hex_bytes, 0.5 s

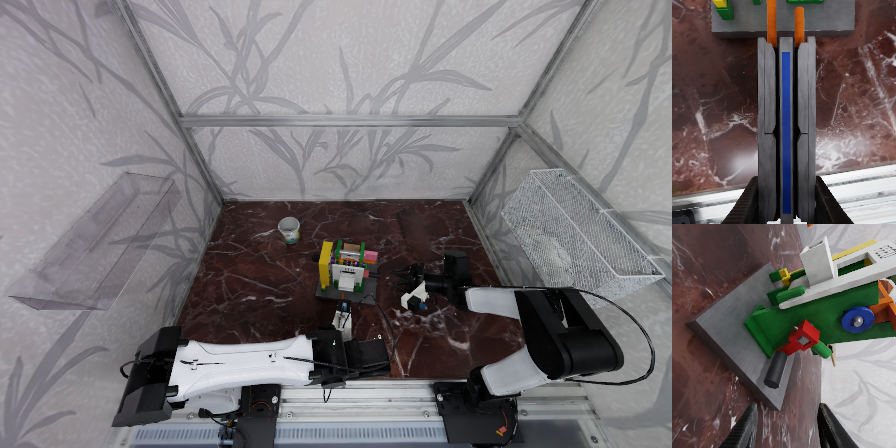R 191 704 358, -89 33 31, -18 -88 43, 44. L 10 669 153, 6 92 40, 99 1 -16, 36. Camera 800, 0 77 64, 100 0 0

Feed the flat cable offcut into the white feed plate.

7FC8007F87FD7FF80887D82B7EC84D7D886A7D1BC3
